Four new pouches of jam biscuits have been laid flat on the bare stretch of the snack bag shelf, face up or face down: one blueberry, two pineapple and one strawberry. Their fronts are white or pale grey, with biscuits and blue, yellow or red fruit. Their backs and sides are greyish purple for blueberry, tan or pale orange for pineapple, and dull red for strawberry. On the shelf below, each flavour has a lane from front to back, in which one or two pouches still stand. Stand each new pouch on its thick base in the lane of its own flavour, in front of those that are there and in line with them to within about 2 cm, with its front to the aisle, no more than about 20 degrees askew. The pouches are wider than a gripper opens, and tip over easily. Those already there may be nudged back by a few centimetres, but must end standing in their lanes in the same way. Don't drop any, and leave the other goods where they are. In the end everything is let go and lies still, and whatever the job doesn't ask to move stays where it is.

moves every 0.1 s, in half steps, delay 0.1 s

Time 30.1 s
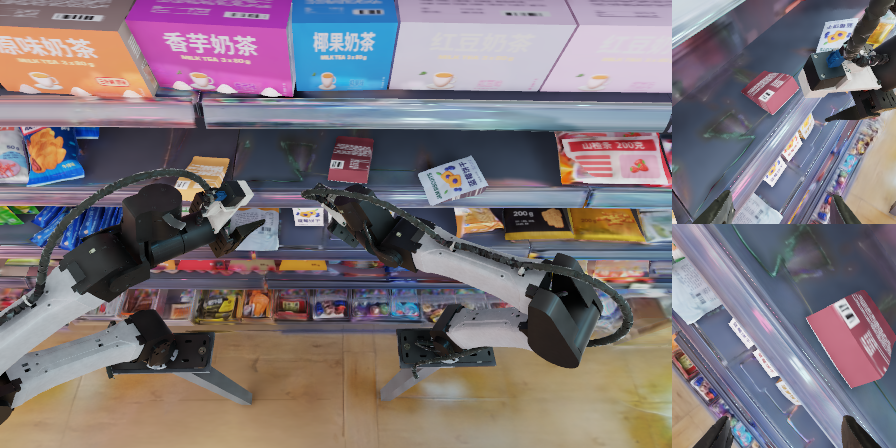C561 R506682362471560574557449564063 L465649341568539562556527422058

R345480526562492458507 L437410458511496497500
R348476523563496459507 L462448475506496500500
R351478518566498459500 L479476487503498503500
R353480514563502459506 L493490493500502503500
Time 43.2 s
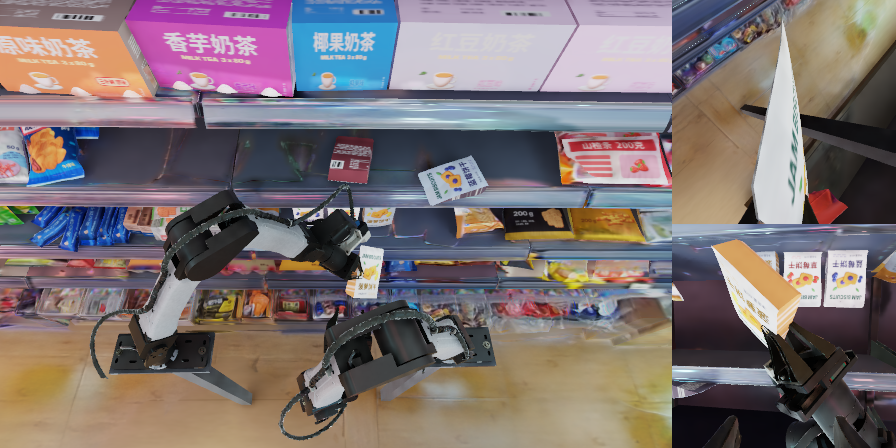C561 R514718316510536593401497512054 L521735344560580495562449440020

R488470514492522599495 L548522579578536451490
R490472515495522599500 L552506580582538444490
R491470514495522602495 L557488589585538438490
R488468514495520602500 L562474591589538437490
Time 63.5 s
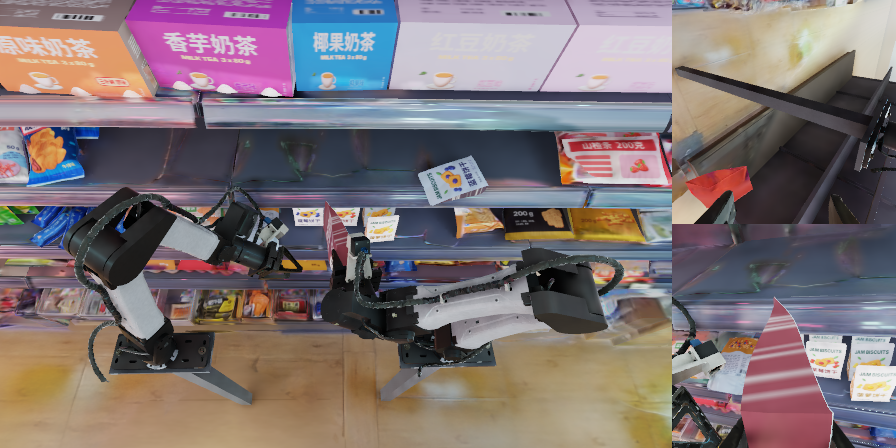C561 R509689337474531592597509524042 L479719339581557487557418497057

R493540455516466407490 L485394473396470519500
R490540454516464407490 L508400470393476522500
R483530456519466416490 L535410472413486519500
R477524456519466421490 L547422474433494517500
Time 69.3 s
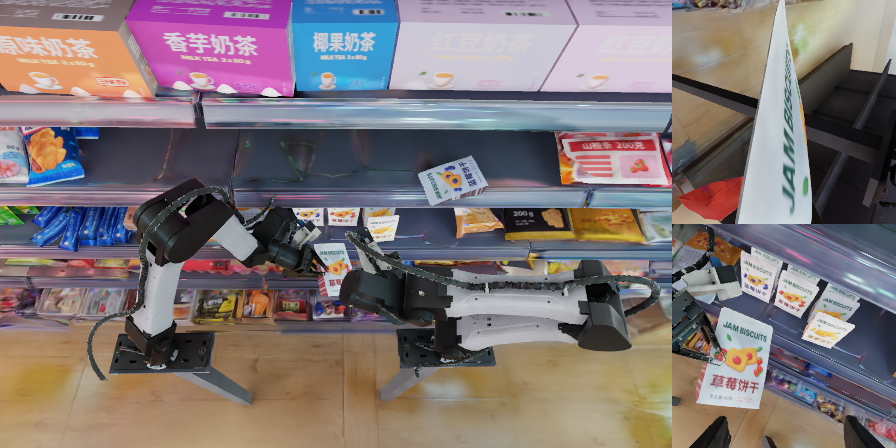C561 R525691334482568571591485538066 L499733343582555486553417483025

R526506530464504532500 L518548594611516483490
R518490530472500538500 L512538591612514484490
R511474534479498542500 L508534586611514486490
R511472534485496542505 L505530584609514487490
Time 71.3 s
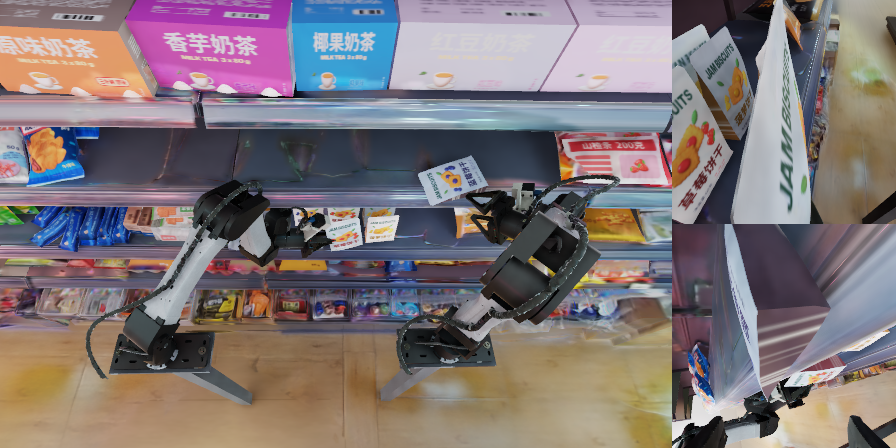C561 R585692369442543569537589475070 L504751380591535521521504402024

R503464511519496517500 L488526490
R497466506517496512500 L489524488
R497470506515496510500 L492516491
R497472506514498509500 L496504496
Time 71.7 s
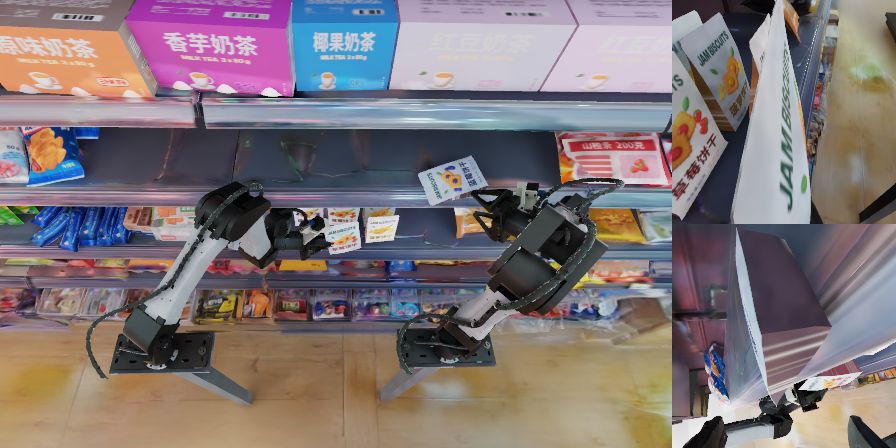C561 R586690371440538570533592478070 L503754378591537520520503402024

R498474504514498509500 L499496501
R498478504511498509500 L500494503
R498482504508498506500 L500496503
R497488503506498503500
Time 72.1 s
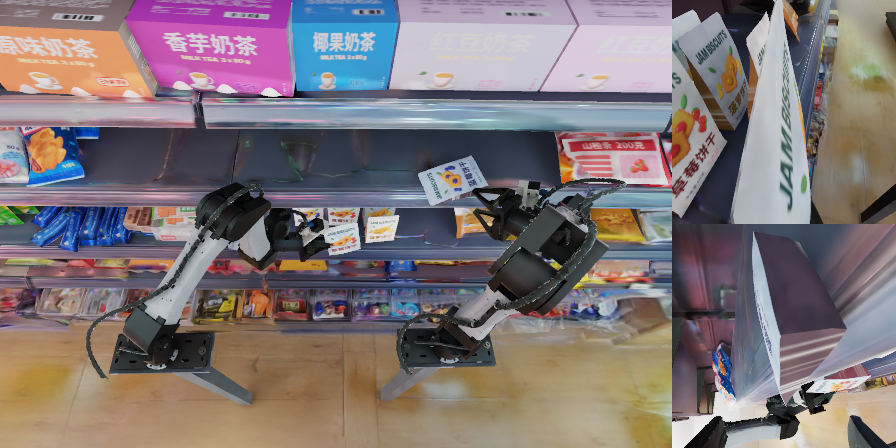C561 R586688371439534572530594482070 L503754378591536520520504402024

R497496500
hold
hold
hold
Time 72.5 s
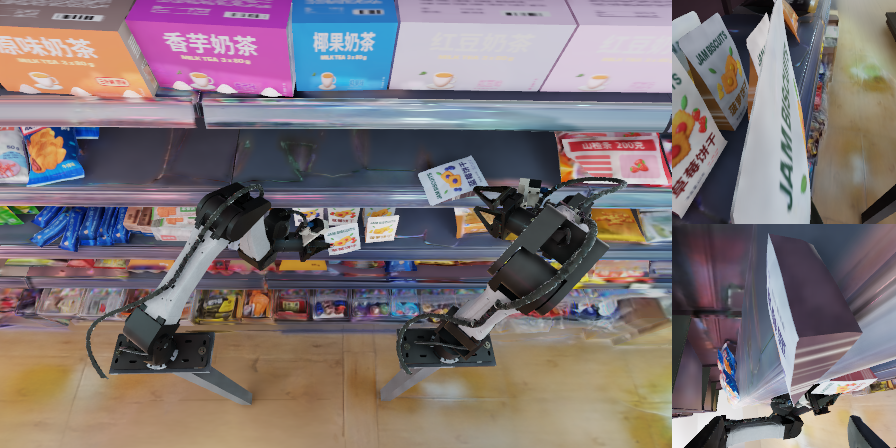C561 R586687371438531572529594484070 L503754378591536520520504402024

hold
L497508506
L495518513497502503490
L498524524
L501526535
L500526541497502503490
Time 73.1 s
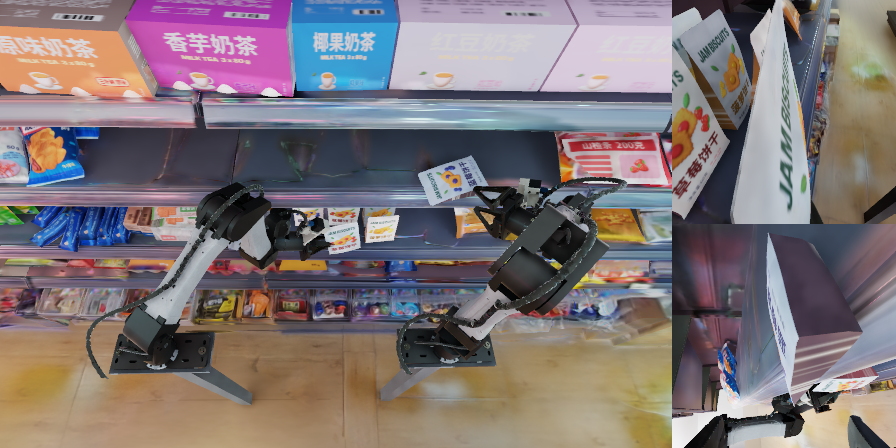C561 R586687371438531572529594484070 L503756380591536521520505402024

L503528541
L503530535497504503490
L504532530499504501490
L501532518497504500490
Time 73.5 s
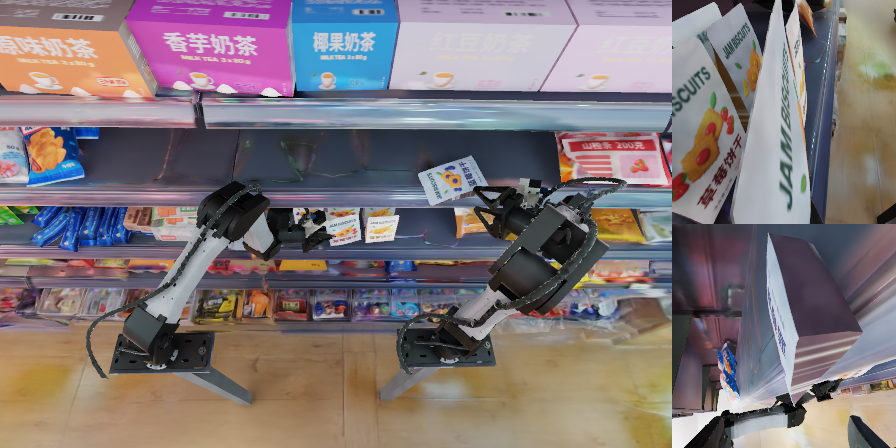C561 R586687371438531572529594484070 L504758388591536523521507403024

L501528510499504499490
L500524506499502499490
L500520506497500497490
L503510503499502499540
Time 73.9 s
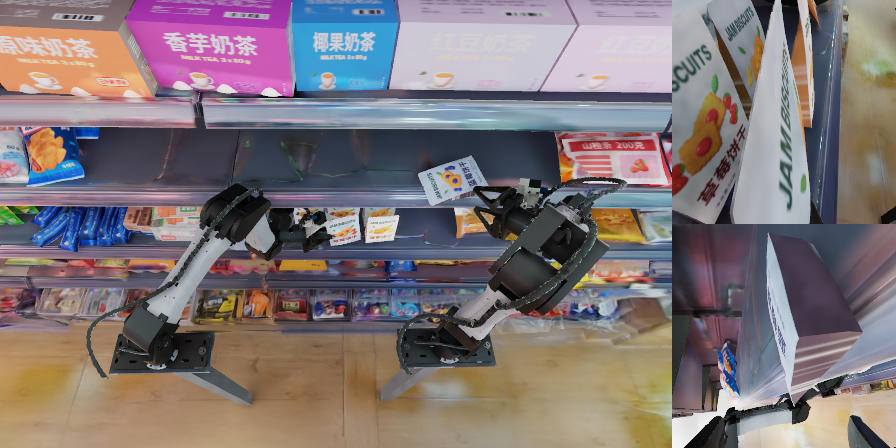C561 R586687371438531572529594484070 L504762390591535523521508403024

L506510497497502500540
L502508493497504500527
L499504490
L485494490499504499500
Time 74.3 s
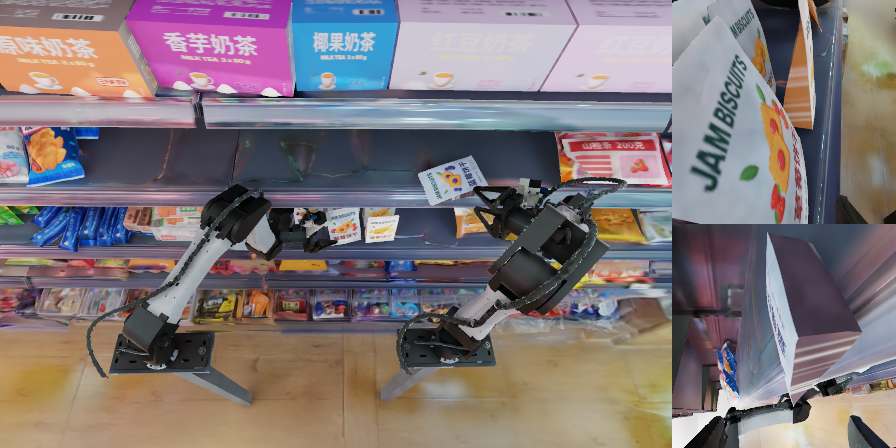C561 R586687371438531572529594484070 L505762390591535523521508403064

L473484487501506499500
L457476483
L446460490
L454440492506500494500
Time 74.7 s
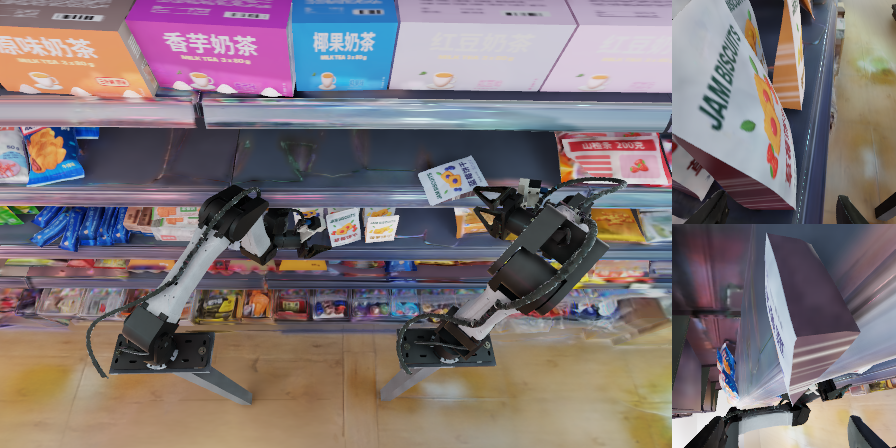C561 R586687371438532572529594484070 L499765386590537521521506402065

L463426494507498493500
L486430486507500493493
L502440484506502494493
L509452486506504494490
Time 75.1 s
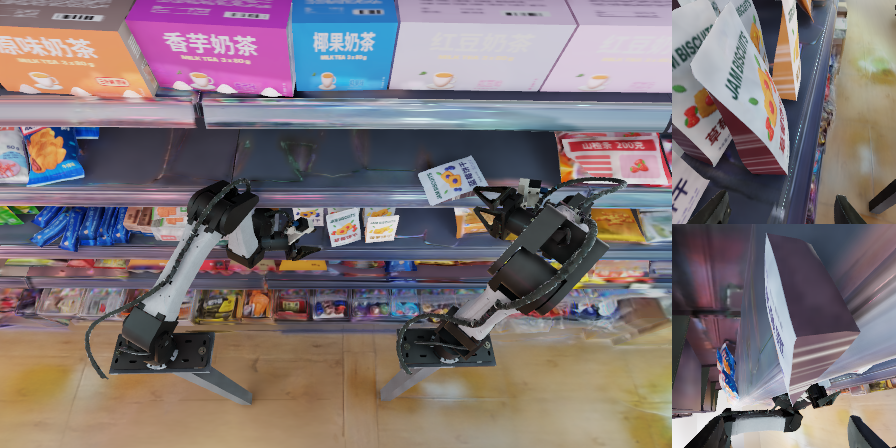C561 R586687371438532572529594484070 L492760382590537523523506403061

L510460490503504494493
L513464490
L514464489
L514466492500502497500
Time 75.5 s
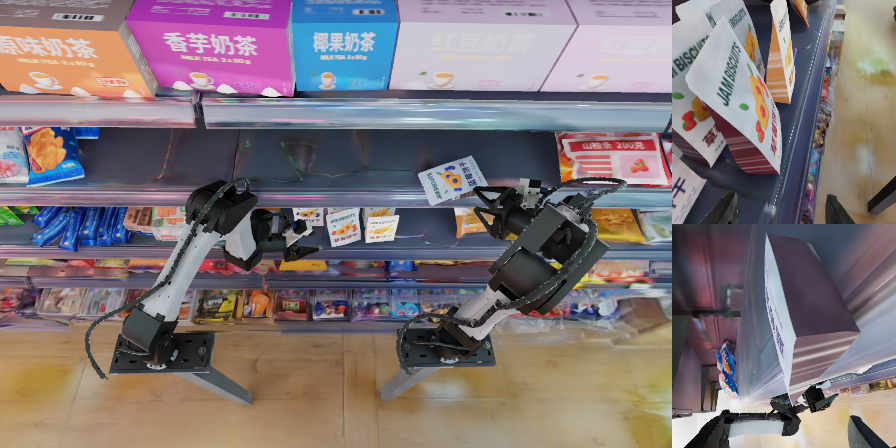C561 R586687371438532572529594484070 L491758379590537523522506403053

L511468495
L509472497499502499500
L507476502
L507478504
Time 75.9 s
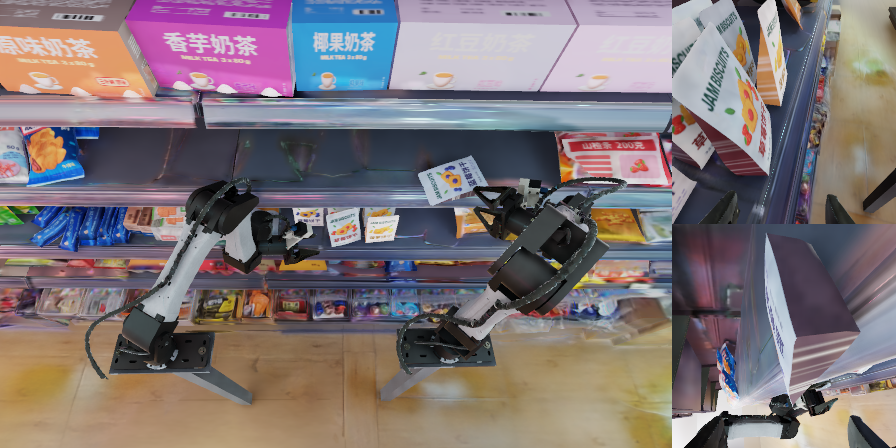C561 R586687371438532572529594484070 L492756377590537522521506402053

L508478506
L508478506
L508478506
L508478506
L507482504
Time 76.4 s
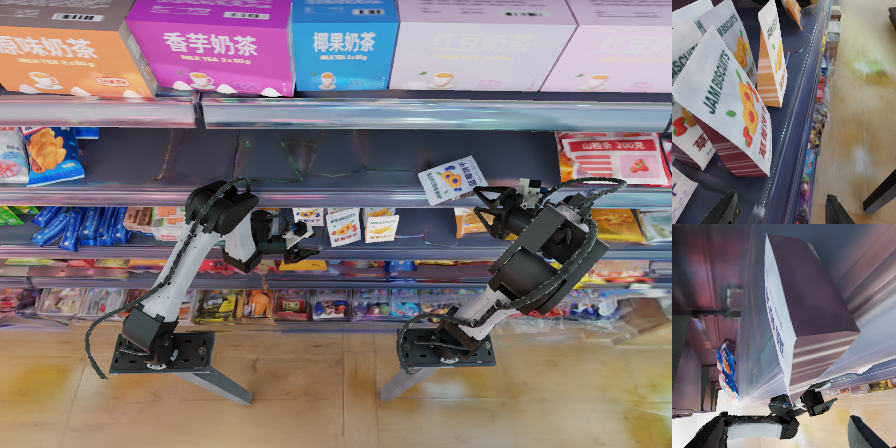C561 R586687371438532572529594484070 L492755377591536522521506402053

L504494502
L502504496
L499508496
L499506496
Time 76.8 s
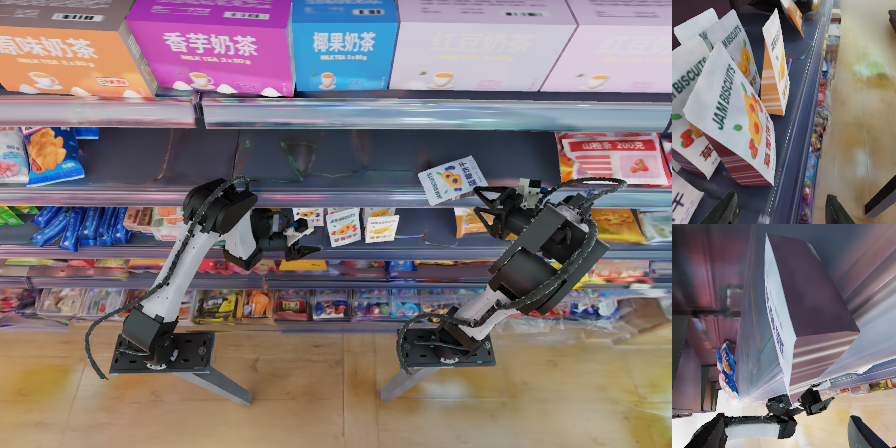C561 R586687371438532572529594484070 L493753378591536522521506402053

hold
hold
hold
L510510510500492497494
L518518522500484497494
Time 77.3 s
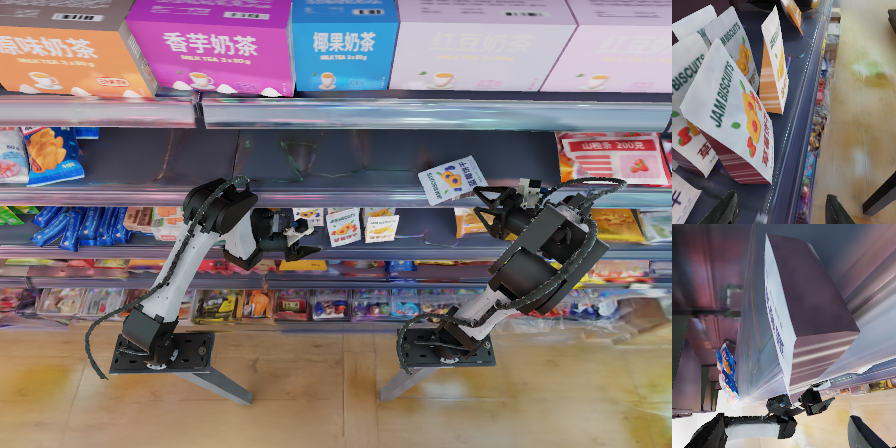C561 R586687371438532572529594484070 L493753378591536521521505402051

L532534528499474496486
L538554528497468497486
L541570519494464497486
L543574517493460496486
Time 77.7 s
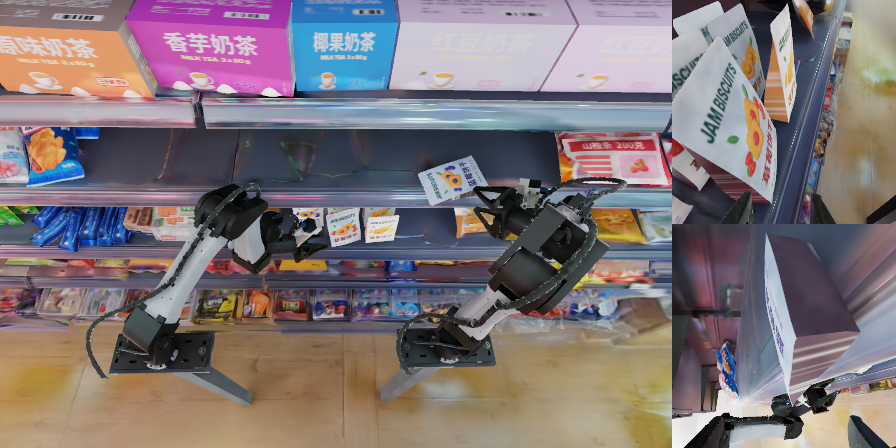C561 R586687371438532572529594484070 L499757379589535528528503404033

L538574516493464496486
L531572518494470497486
L505558531499478499488
L486546544501486501490
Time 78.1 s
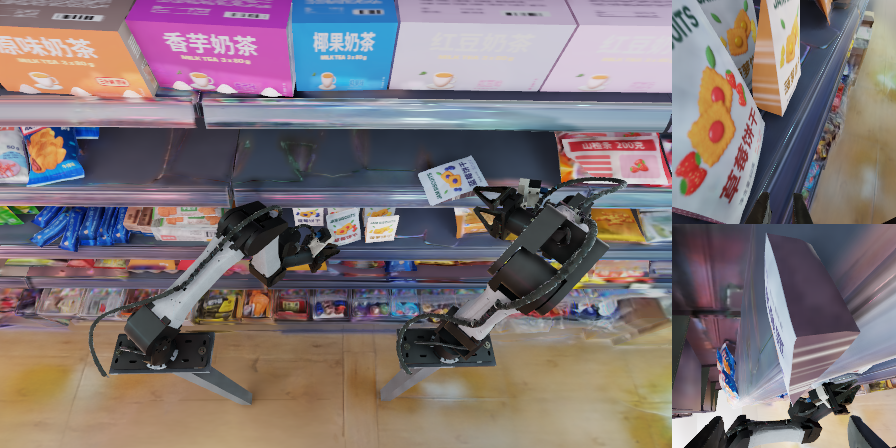C561 R586687371438532572529594484070 L508768378586536535538499408012

L471532553501490501493
L465528556500492503500
L465526547500494503500
L471526533
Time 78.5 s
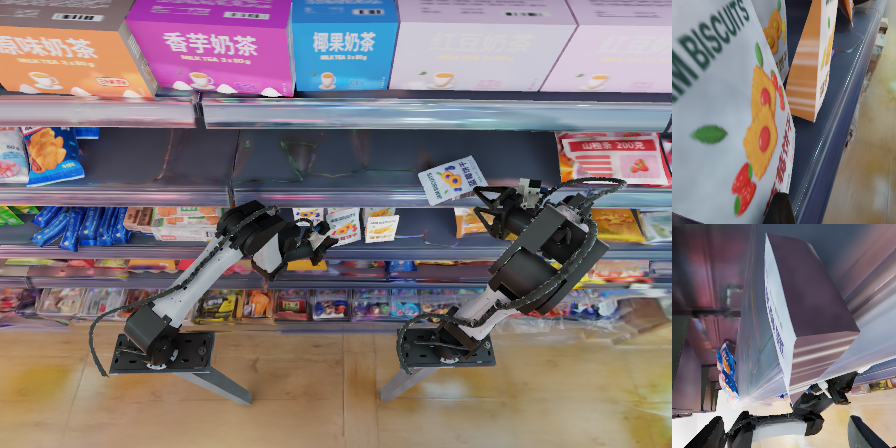C561 R586687371438532572529594484070 L507769387585534540543499410000

L478514515501494501500
L483498502504490499500
L488494476503490500500
L491488456503490503500
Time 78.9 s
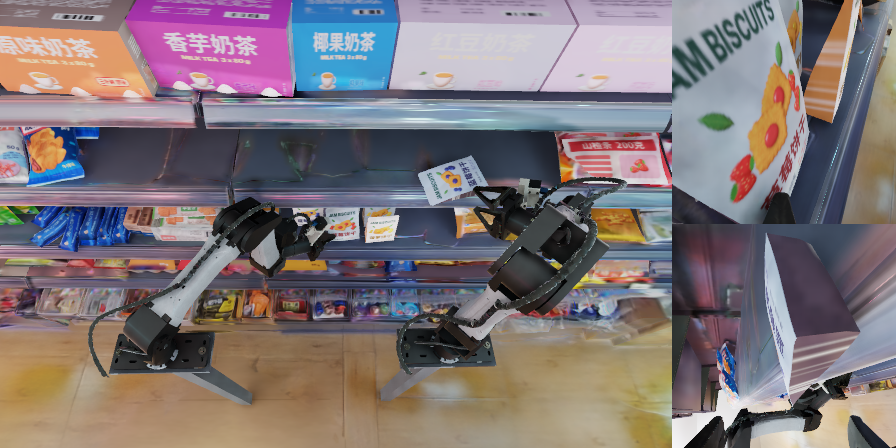C561 R586687371438532572529594484070 L504770389584535541544498410000

L498474452503492506538
L509456463506494506538
L510446485508494503522
L506450497508494503500
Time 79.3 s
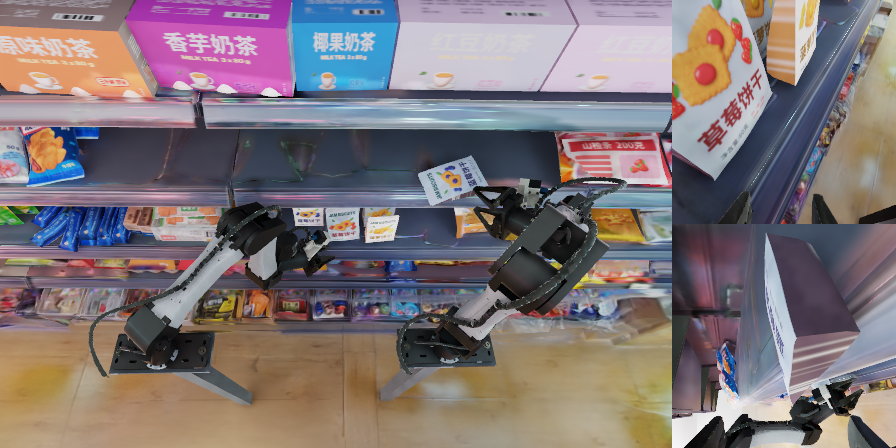C561 R586687371438532572529594484070 L503771377582543538544496410037

L499466501507494504500
L499468493506494503513
L500464486506498503513
L502468490504498502507
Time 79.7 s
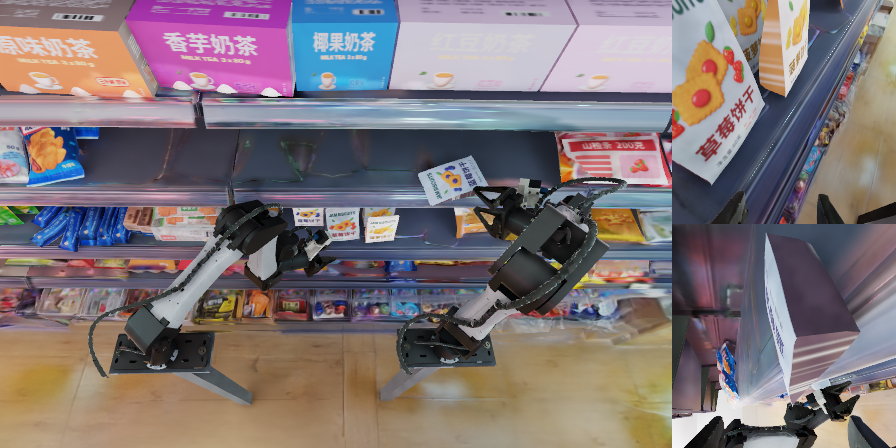C561 R586687371438532572529594484070 L503767374581544539544497410046

L504472504507496499500
L503480514507494499500
L500488514507494499500
L500488514507496499500
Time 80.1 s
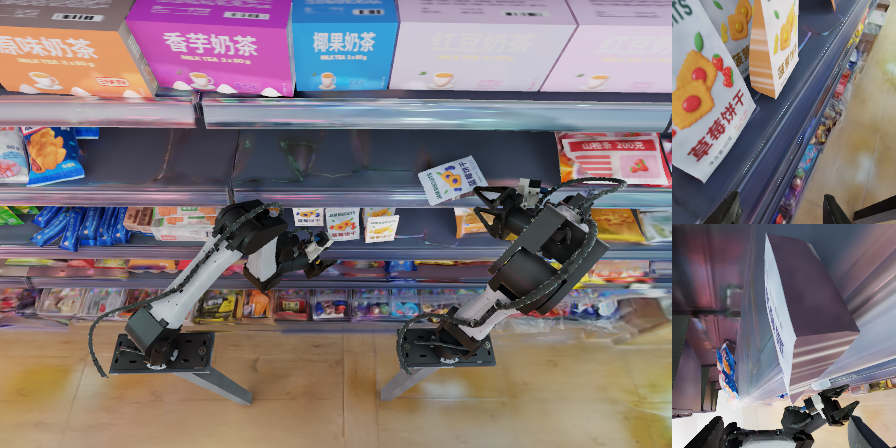C561 R586687371438532572529594484070 L503764372581545538544497410050

L501488513507496499500
L501488513507496499500
L501488510507498499500
L503488509
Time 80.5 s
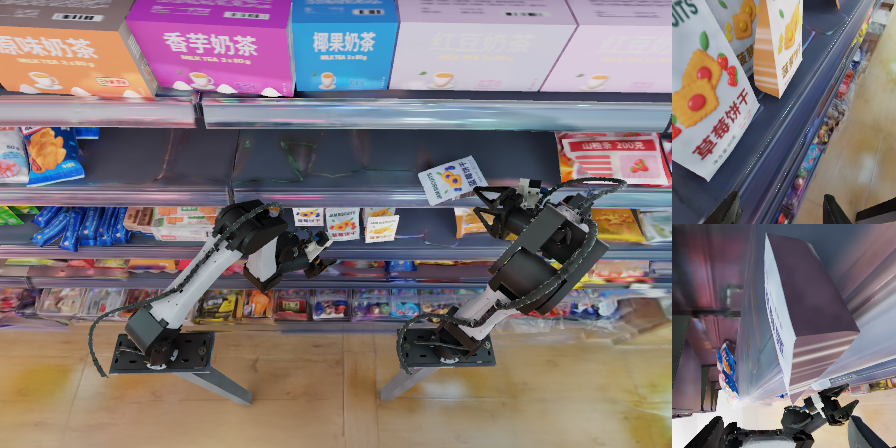C561 R586687371438532572529594484070 L503764373580545540545498411050

L503488506
L503492503
hold
hold
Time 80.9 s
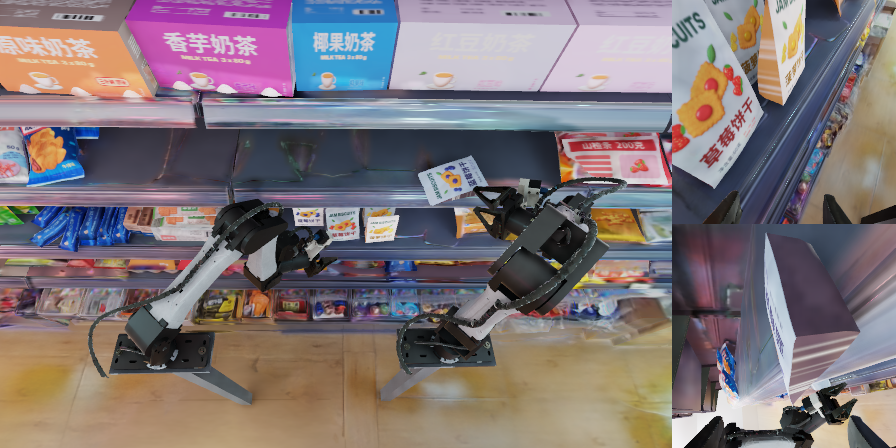C561 R586687371438532572529594484070 L503763374580543541545500411050

hold
hold
hold
R498506510501502499500
R497510520502506496500
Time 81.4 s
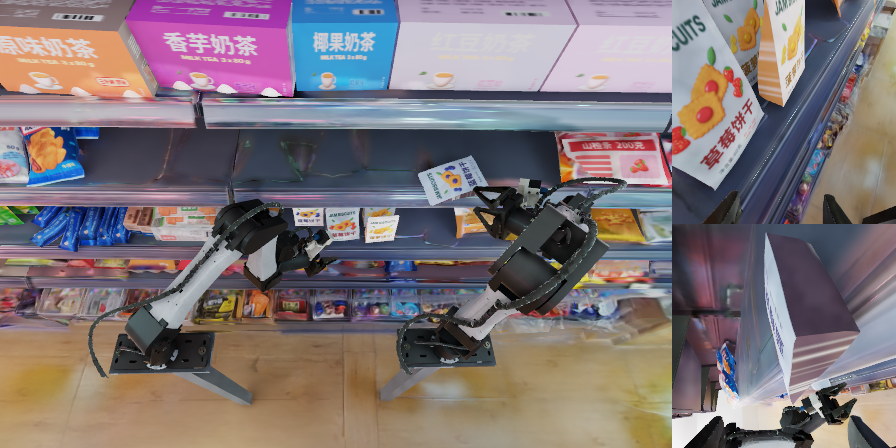C561 R586687371438532572529594484070 L503763374580543541545500411050

R488514534502506496500
R479510545503506494500
R475498552506504494500
R473488553507506493500
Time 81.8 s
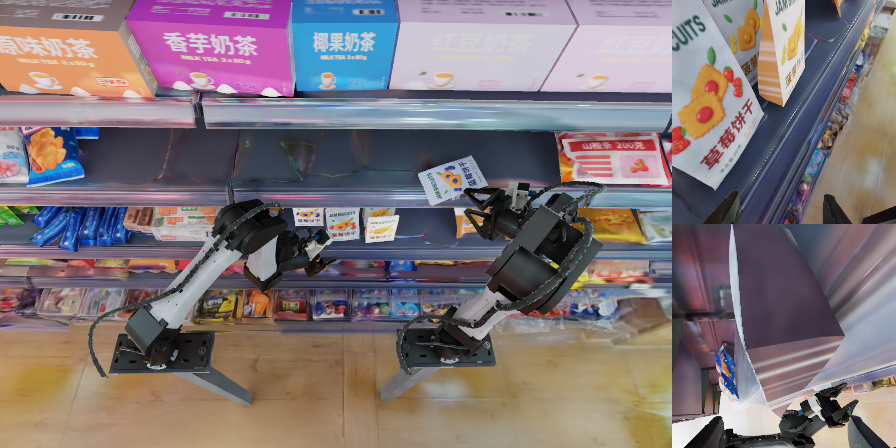C561 R581693374438533571527594480070 L503763374580543541545500411050

R478480549507504493500
R482474542509504495500
R492472530507504496495
R495476518503504497495
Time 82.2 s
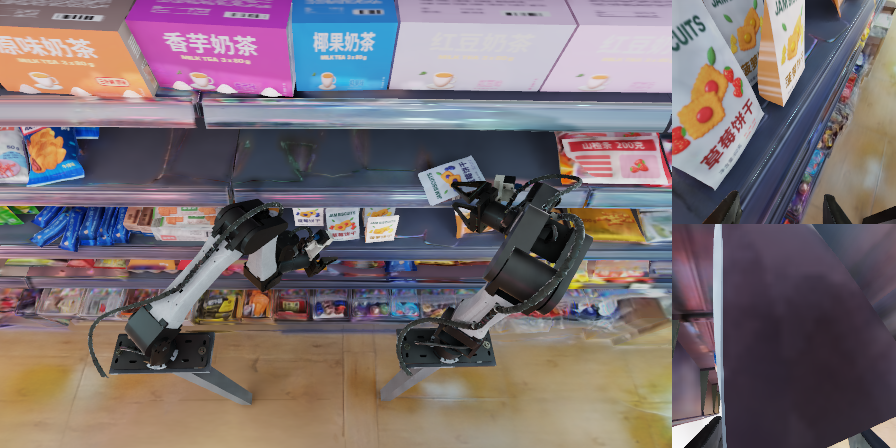C561 R576694379437533571527594480070 L503763374580543541545500411050

R500468514507500496486
R503460514513498493486
R508456514514500492486
R512450516514500492486
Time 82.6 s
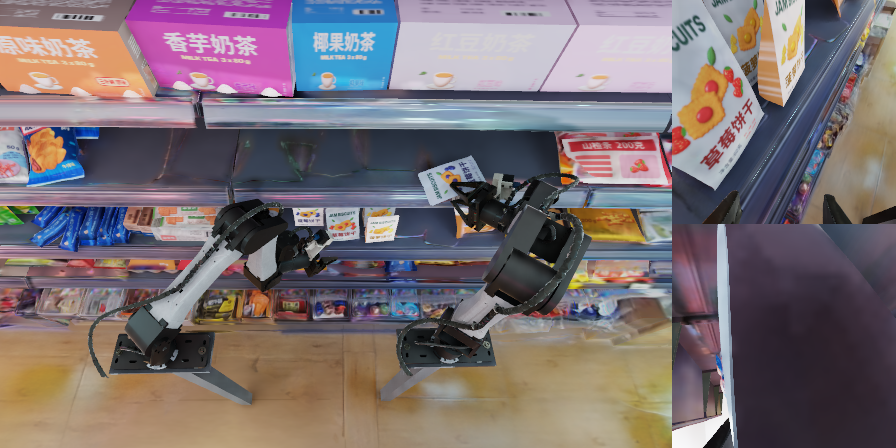C561 R575693380437533571526594479053 L503763374580543541545500411050

R511450514514500492486
R510452513514500492486
R504458510513498493486
R501462507511498495486
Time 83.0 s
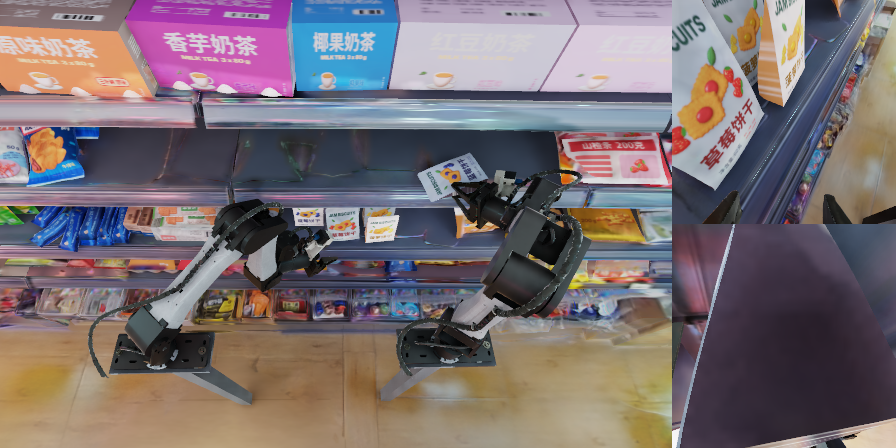C561 R576691380438533571527594480032 L503763374580543541545500411050

R502458496507498496486 L496490501507500502500
R502452484506498497487 L493480501517500500500
R497444465497500491491 L474472481529502511500
R494440450492504483492 L458462462541506519500
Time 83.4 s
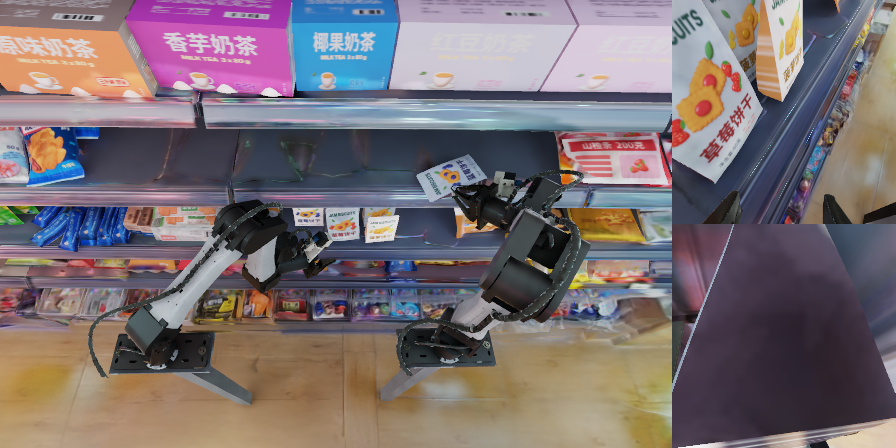C561 R575690378437534570526594478021 L502763372580544541545503411050

R468450429481504468493 L432466429544510538500
R443470411468502455490 L419470409546514551500
R427510395456498445490 L416480398544520566500
R423544388445496439490 L419492398541524574500
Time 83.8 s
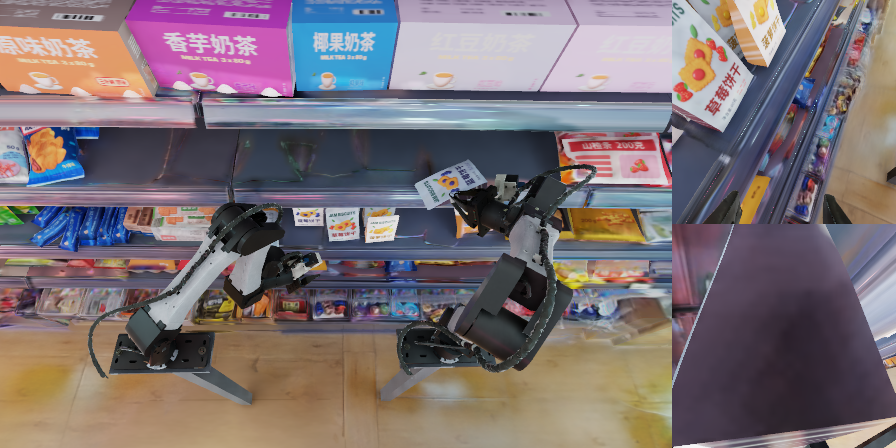C561 R568682367444549567539587469021 L489760357572555543535524410050

R443570397443494435490 L443490414545530576500
R461584407445494431490 L456494425546532577500
R477582436449494430490 L489490445552536575505
R484574460456494428490 L512486458555536572505
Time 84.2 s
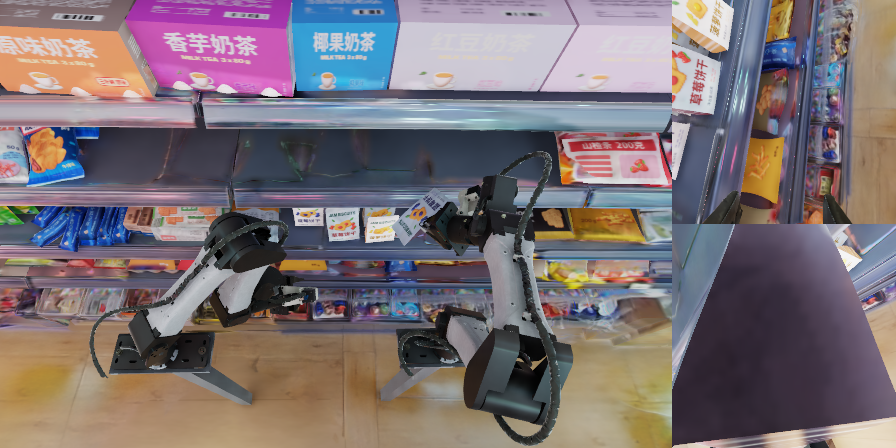C561 R553690352456579543567561458021 L483755340560568543504551414051

R481566480465492428490 L529480464558536569500
R476558495473490429490 L535476464561536569500
R464552506483486430490 L535472464563534572500
R457550513489484430490 L533468465566532572500
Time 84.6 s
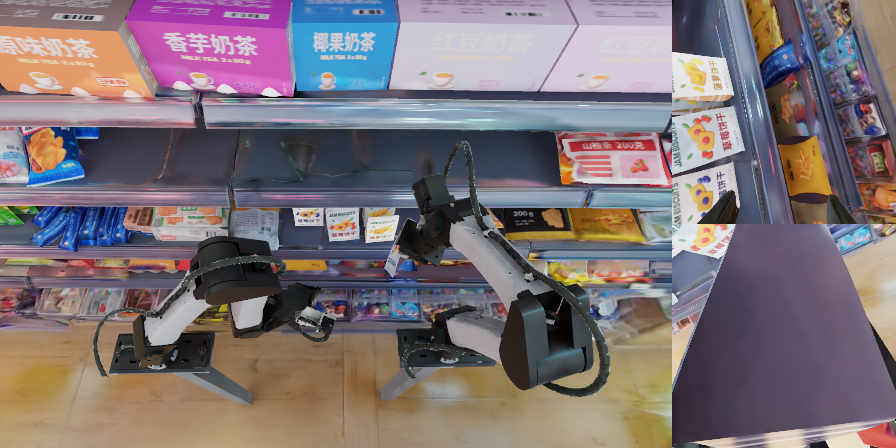C561 R544705343482598513590522462021 L495747331554568550470571437054

R453550517496482429490 L533458477569528575500
R451552519499480429490 L533450485570526577500
R456550517506478428490 L538446502572522578505
R459546515507476427490 L544446514570520579505
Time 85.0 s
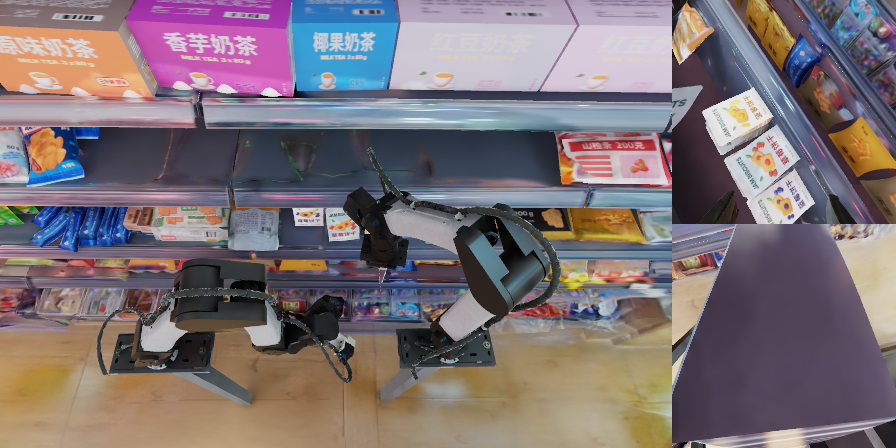C561 R534717341516599500597484480021 L508738324547562562440575470055

R460548510509474431490 L548446524559512565500
R460548505509474437490 L550448527547506552500
R473536504508480454490 L519476526530502540500
R486522505506486466490 L491504520519498532500
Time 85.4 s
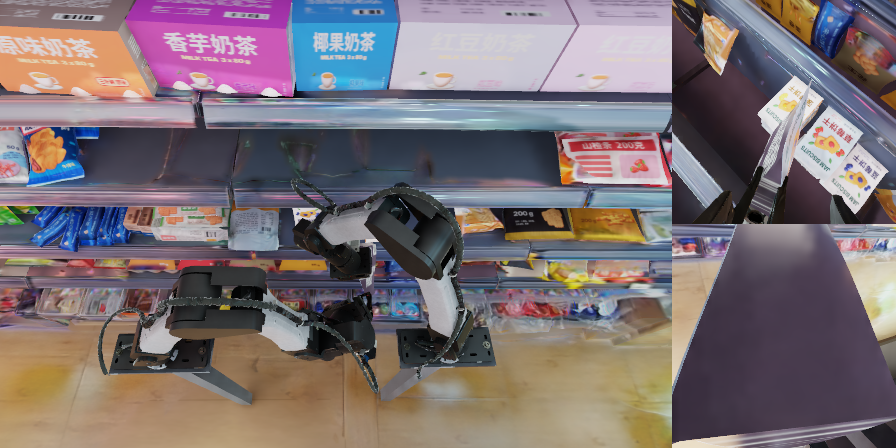C561 R523730340545589503589455498021 L522725326542553574425566495058

R503498509509494478490 L470528515511496529500
R510486513509498483490 L471532511508496523500
R514480512509498486490 L477528508507496519500
R514480509507498487490 L481526507504496516500
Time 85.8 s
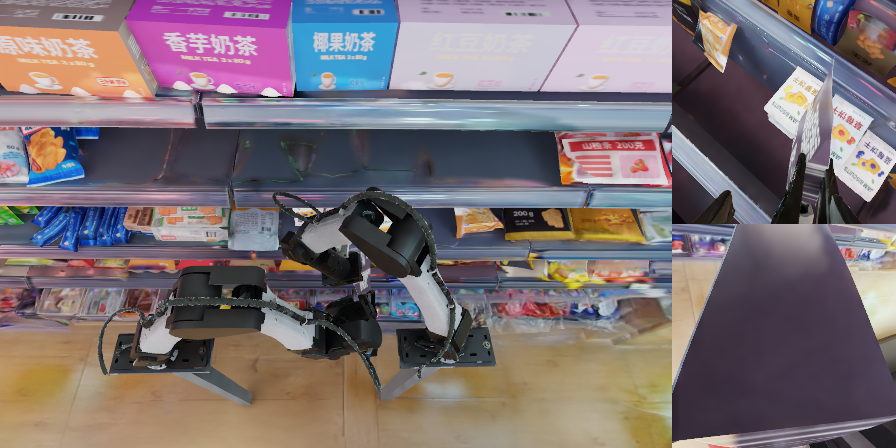C561 R520734340551586505586449501021 L522724327539552576421561498058

R514480509507498487490 L481526507504496513500
R514480509507498487490 L486520505503496511500
R511484509506498489490 L494510503503498506500
R507488504504500493490
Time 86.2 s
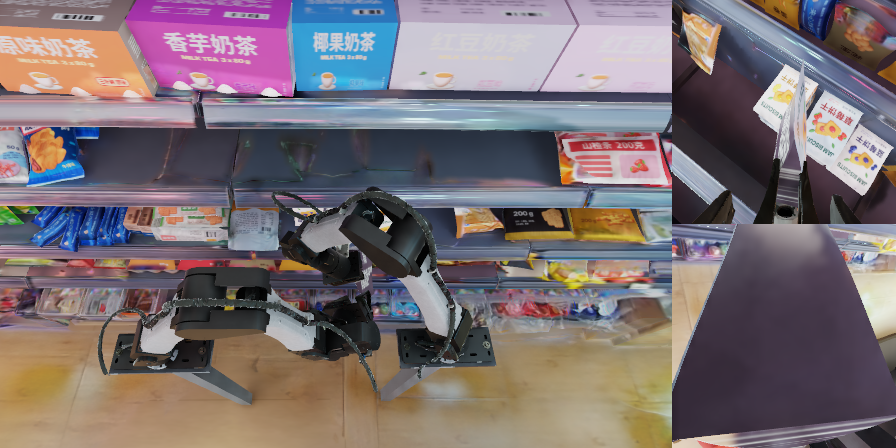C561 R521733341553584507585447500021 L519728327534554577417556498058

R506494500 L504496502
R504498499 L504496502
hold
hold
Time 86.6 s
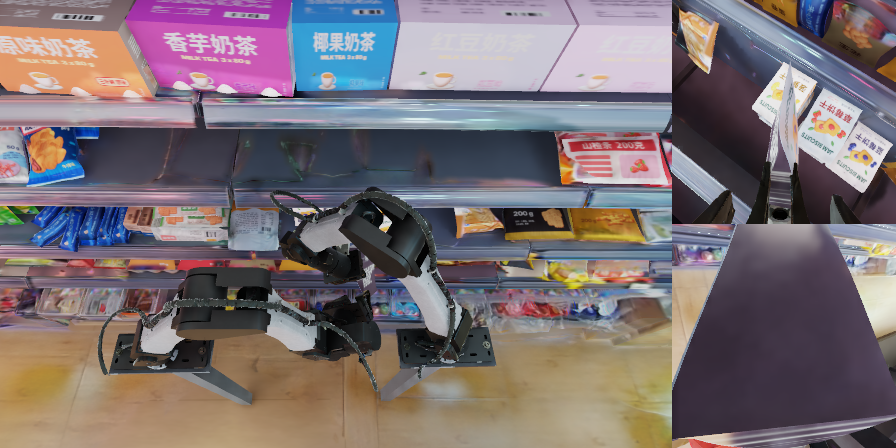C561 R522731341555583509583444500021 L519727328534553578417555498058

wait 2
L501508504496502504500
L501516510491502511500
L508520520490502512500
L511522531486502514500
L515524536488502508500
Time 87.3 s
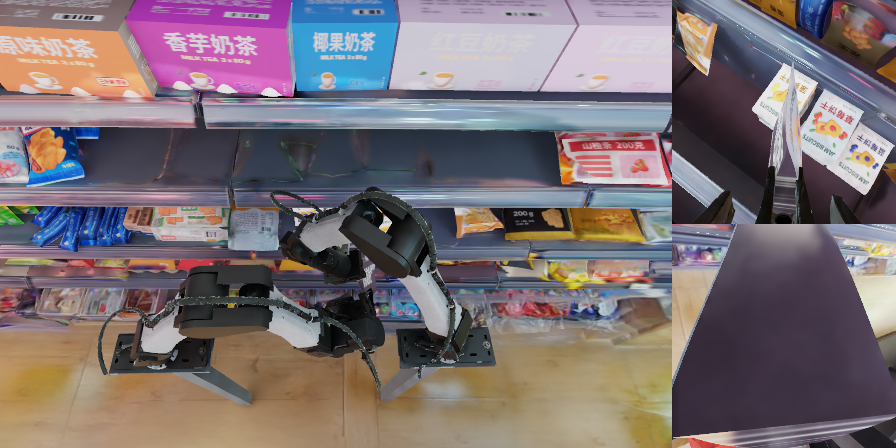C561 R522731341555583509583444499020 L521728330532555577416554497058

L518522533490502504500
L519522526493504501500
L517516515494504500500
L512514510496504498493
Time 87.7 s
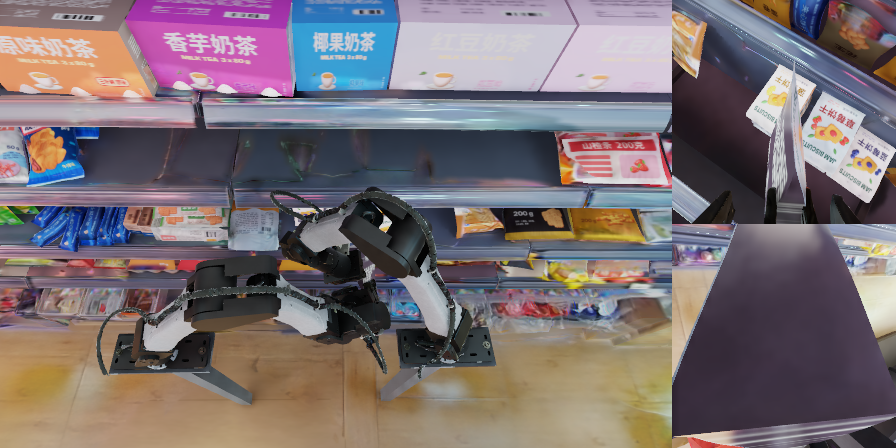C561 R522731341555583509583444499020 L523730336530558576415552494058

L511514512496502498493
L508516514497502500495
L507516516
L504516516
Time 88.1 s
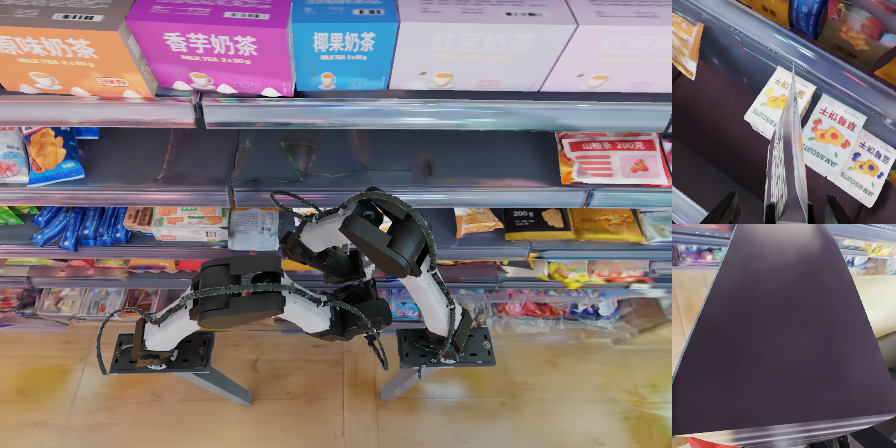C561 R522731341555583509583444499020 L524732338529558576414551494052

L505514511
L507514507497502500500
L506512506
L506508503
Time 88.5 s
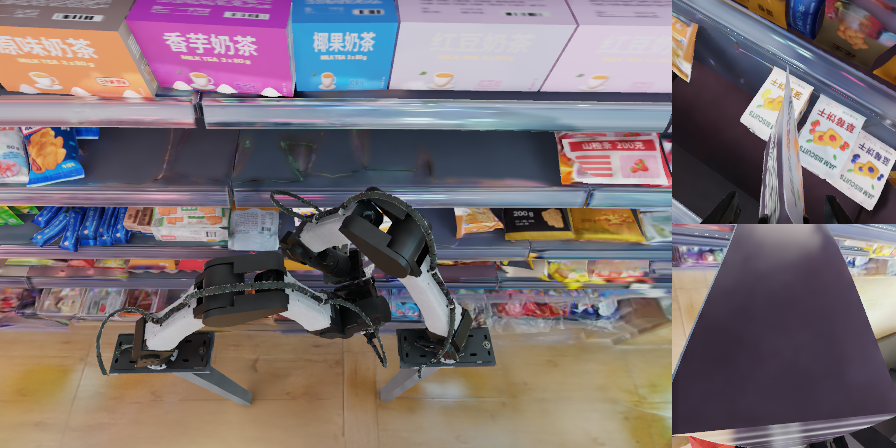C561 R522732341555583509583445499020 L524733339529558576414550494052

L503506503
L503506503
L503506503
L503504503
L503504503
hold
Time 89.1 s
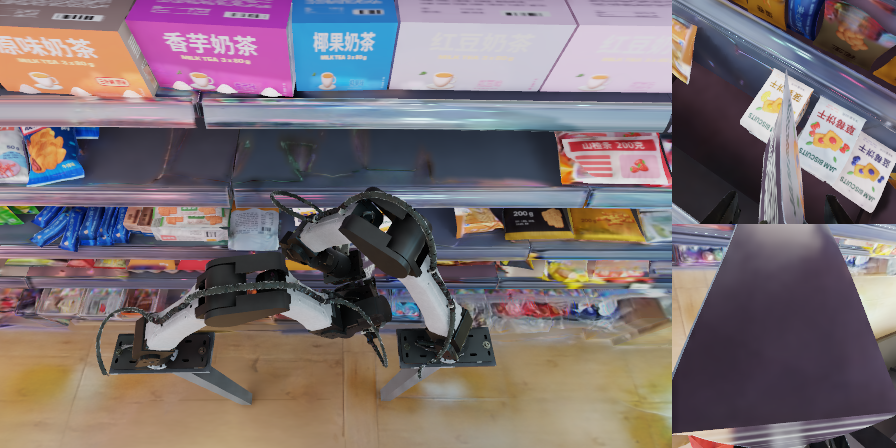C561 R522732341555583509583445499020 L524734339529559576414550494052

hold
hold
hold
hold
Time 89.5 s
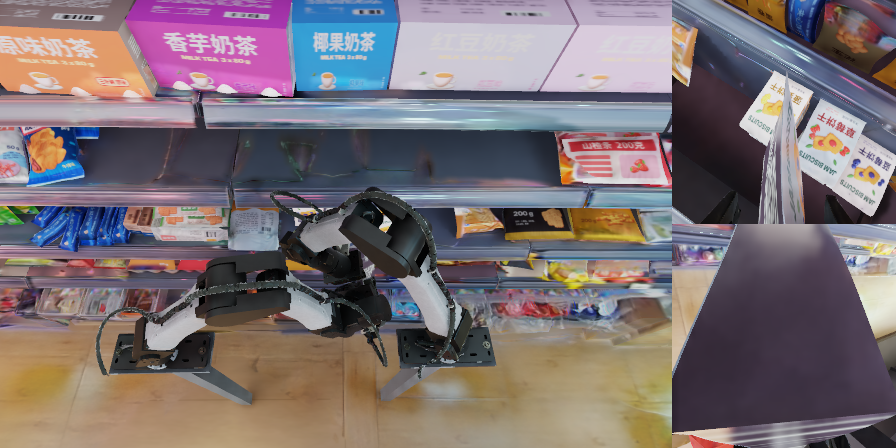C561 R522732341555583509583445499020 L525735339530559575414550494052

L500498500500498497493
L500498500500498497493
L500498500501498499486
L499498501500498500486
L499498501500498500486
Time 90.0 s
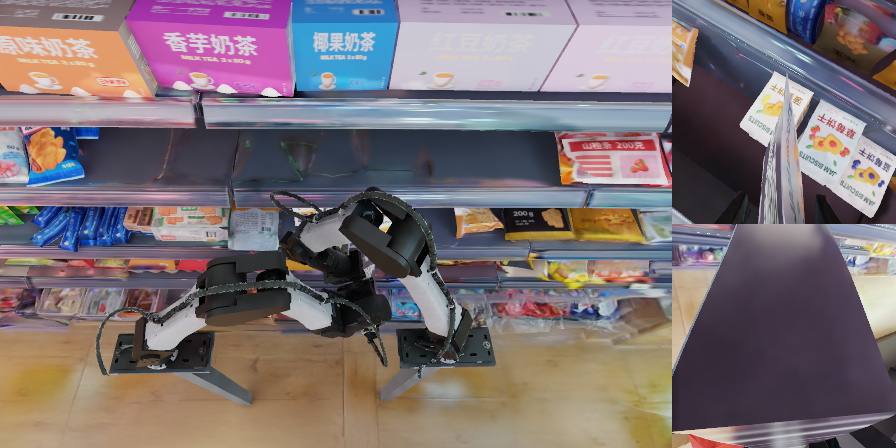C561 R522732341555583509584445499020 L525735339530559575414551494037

L493500501501498501486
L492502500501498501486
L490502501500496500486
L492502500499496499493
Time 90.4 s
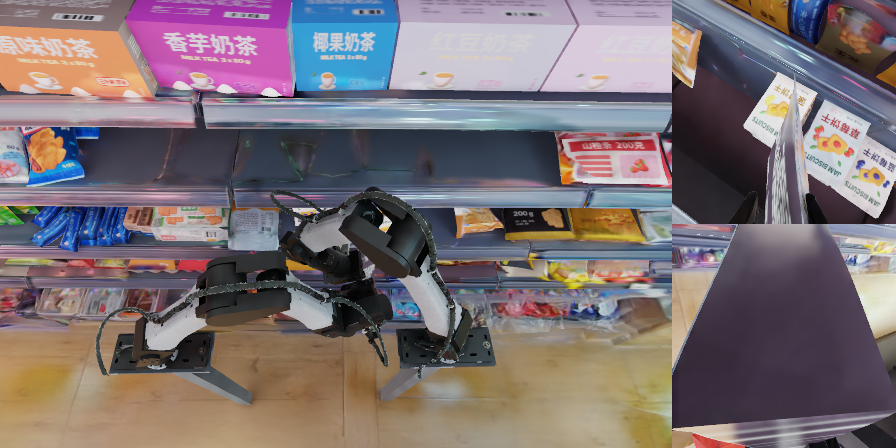C561 R522732341555583509584445497020 L526734339531559575413550496029

R501498499497496497490 L492502500499496499493
R501498499497496497490 L493502501500496497493
R501498499497496497490 L494502500
R501498499497496497490 L494502500
R501498499497496497490 L494502500
R504498499497496497490 L494502500
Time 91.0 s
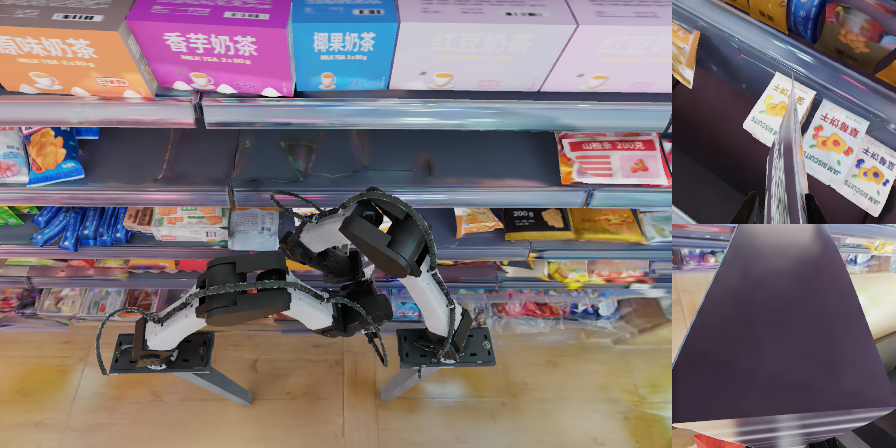C561 R522732341555583509584445497020 L525734339530559575413549496028

R504498499497496497490 L494502500
R507496496496496496526 L494502500
R510496496494498494526 L496502498
R507480487493498496519 L496502498
